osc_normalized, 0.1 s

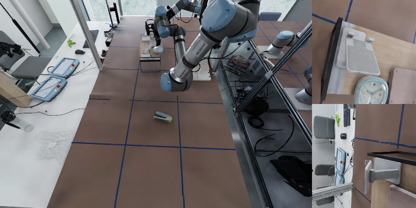R 394 -326 316, 78 19 -60, -60 -7 -80, 71. L 414 -36 305, 12 -35 -93, 24 -89 37, 88. Camera 371 1116 1007, 2 -56 -83, -100 -4 0

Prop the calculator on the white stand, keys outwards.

[-0.018, 0.008, -0.011, 0.019, -0.029, 0.025, -0.61, -0.028, -0.006, -0.017, -0.073, -0.016, 0.039, -1.00]
